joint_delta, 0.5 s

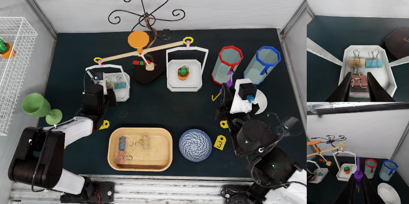R joints 43 47 40 1 37 4, 288 -173 320, 99 11 -9, 11 -99 -1, 14. L joints -10 96 36 24 -9 -7, 413 264 59, 81 2 -59, 4 -100 1, 32. Camera 9 0 876, 39 7 -92, 2 -100 -7

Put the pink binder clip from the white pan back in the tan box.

R500500500500500500486 L504503499501503512485
